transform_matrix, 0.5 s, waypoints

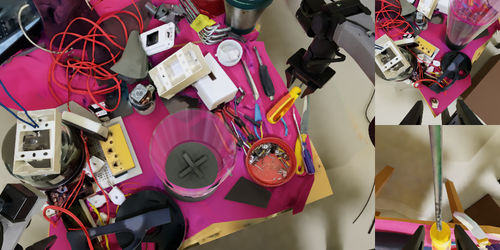R 449 -309 20, -20 17 -97, -83 -55 8, 40. L 200 255 335, 39 -40 -83, -71 -71 1, 44. Camera 142 48 863, 31 -7 -95, -21 -98 0
right matrix: 0.515 -0.834 -0.199 0.449 -0.821 -0.546 0.168 -0.309 -0.249 0.077 -0.965 0.020; gripper: 0.040
left matrix: 0.589 -0.709 0.389 0.200 -0.583 -0.706 -0.403 0.255 0.560 0.011 -0.829 0.335; gripper: 0.044

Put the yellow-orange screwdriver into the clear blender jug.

right matrix: 0.529 -0.831 -0.173 0.446 -0.821 -0.553 0.145 -0.306 -0.216 0.065 -0.974 0.047; gripper: 0.000
left matrix: 0.590 -0.708 0.388 0.200 -0.583 -0.706 -0.402 0.255 0.559 0.011 -0.829 0.334; gripper: 0.045
